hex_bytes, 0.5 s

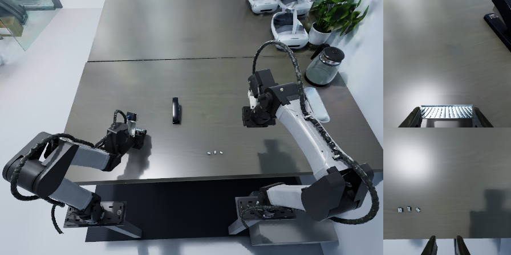R 218 642 415, -2 95 30, 100 1 3, 22. L -222 795 470, 23 55 80, 96 -1 -27, 53. Camera 833, 1 85 52, 100 -1 0

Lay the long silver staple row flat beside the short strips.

800800800800800800BF87DCA8F72181B5FF7E47AE
